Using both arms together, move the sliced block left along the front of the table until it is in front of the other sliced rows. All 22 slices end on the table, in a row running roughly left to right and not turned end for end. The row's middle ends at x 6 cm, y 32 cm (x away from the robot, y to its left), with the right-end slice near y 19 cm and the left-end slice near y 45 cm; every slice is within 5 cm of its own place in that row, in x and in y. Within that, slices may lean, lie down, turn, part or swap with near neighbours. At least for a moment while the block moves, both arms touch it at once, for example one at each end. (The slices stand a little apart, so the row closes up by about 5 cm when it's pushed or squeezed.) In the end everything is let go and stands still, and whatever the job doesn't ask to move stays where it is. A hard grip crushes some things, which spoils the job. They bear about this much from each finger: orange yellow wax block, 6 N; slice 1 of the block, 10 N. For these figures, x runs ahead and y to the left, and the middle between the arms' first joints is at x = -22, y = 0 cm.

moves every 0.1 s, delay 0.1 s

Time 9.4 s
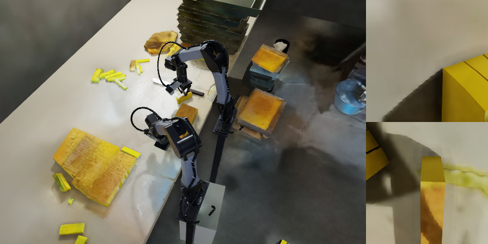C553 R496786519509598484438519577035 L476793437516594530543466584000

R504523499501500496500
R504524499501499495500
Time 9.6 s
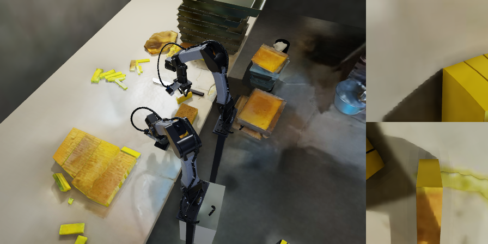C553 R496787519509598484438518577035 L476793437516594530543466584000

R505524499500499495500
R505522498500499495500
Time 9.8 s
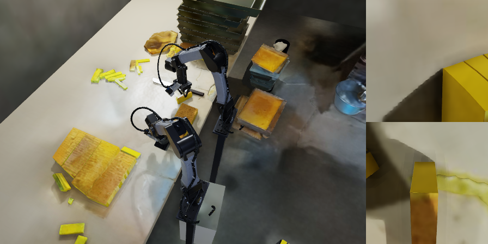C553 R496789519509598484438518577035 L476793437516594530543466584000

R505519498500500495474
R506517497501500495474
